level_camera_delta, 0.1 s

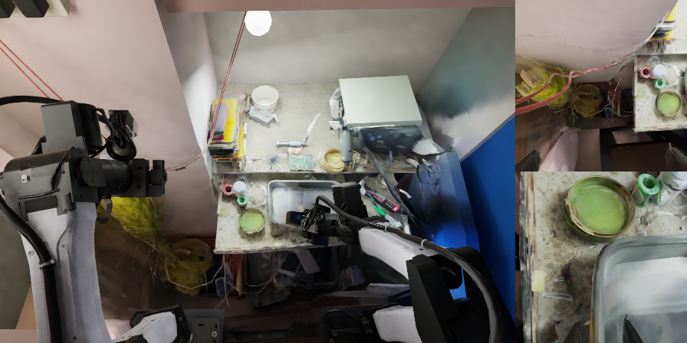R 92 788 257, -69 68 24, 12 -22 97, 29. L -240 511 265, 3 88 47, 100 -2 -2, 92. Camera 784, -1 88 48, 100 2 0

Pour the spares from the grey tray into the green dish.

R500500500500500500495 L500500500
